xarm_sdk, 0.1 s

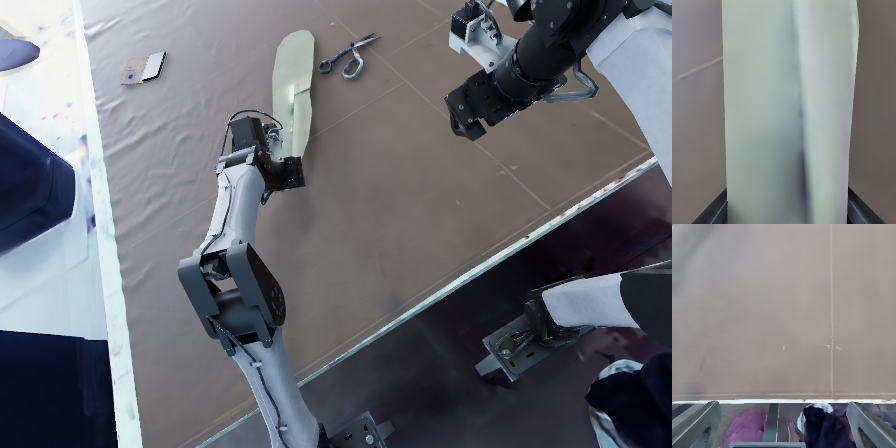R 274 -274 312, 46 -1 -89, 1 -100 1, 92. L 559 33 92, 47 -23 -85, -44 -90 0, 65. Camera 0 11 705, 52 -2 -85, -45 -86 -25
right.set_servo_cartesian([274.3, -274.1, 311.6, 179.2, -27.3, 0.8])
right.set_gripper_position(850)
left.set_servo_cartesian([558.6, 32.9, 91.8, -179.9, -31.6, -25.9])
left.set_gripper_position(603)

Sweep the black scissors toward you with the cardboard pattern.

right.set_servo_cartesian([274.2, -274.1, 311.7, 179.2, -27.3, 0.7])
left.set_servo_cartesian([557.0, 34.9, 91.9, -180.6, -31.3, -25.3])
left.set_gripper_position(226)
